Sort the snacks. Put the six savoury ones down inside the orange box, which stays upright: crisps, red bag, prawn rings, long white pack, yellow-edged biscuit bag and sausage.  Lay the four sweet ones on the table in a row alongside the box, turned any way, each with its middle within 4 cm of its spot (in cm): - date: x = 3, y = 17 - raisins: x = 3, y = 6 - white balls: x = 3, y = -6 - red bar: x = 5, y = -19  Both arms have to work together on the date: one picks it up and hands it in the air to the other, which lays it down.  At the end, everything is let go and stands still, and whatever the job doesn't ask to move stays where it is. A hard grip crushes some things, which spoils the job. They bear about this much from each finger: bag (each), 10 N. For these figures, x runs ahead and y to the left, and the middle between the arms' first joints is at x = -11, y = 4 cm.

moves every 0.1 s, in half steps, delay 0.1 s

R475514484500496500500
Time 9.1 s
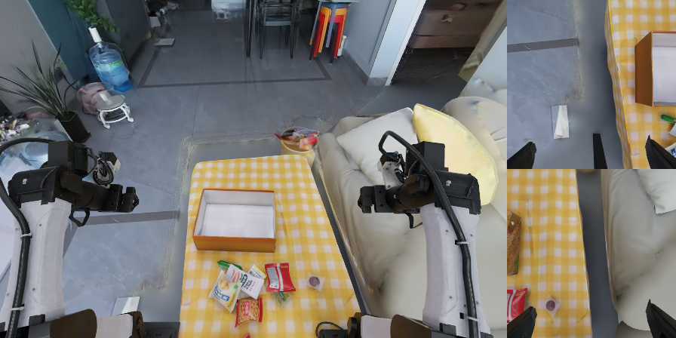C548 R585635344502586551600497500092 L410640343503587549600498499092

R452528468498494500500
R414544442496494501500
R391548426498500500500
R381556418492506501500
R388560421488516500500
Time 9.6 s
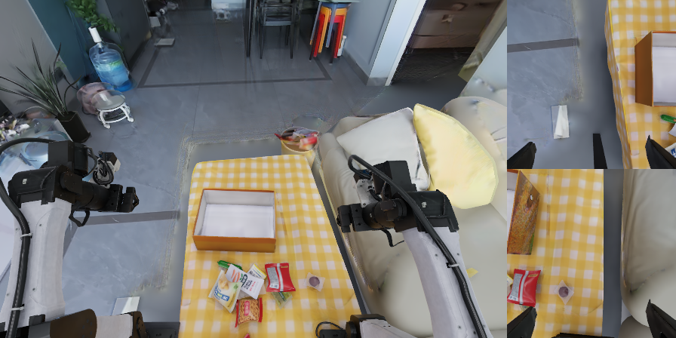C548 R565645333496589546599497515092 L410640343503587549600498499092

R392562422483524497500
R394562420483528495500
R393552424487532498500
R389548427490534502500
R387548425489534504500
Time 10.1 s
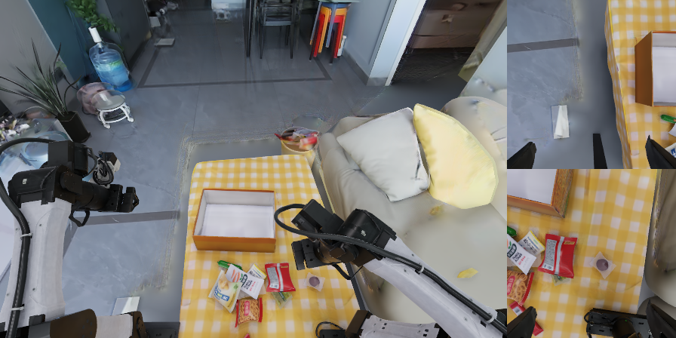C548 R537657314499594533598495518092 L410640343503587549600498499092

R384550421487532504500
R382560422487528504500
R374562423485526507500
R384578423483522507500
R395594424480520504500
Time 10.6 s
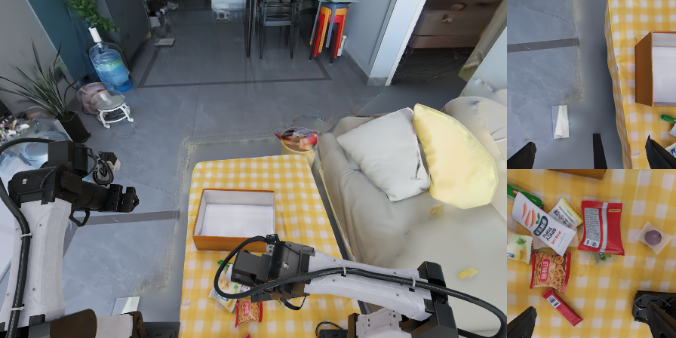C548 R512673298503597524599494510092 L410640343503587549600498499092

R423606443482516501500
R448620463484514499500
R474588482490512502500
R484552491493508505500
R491520494495506505500
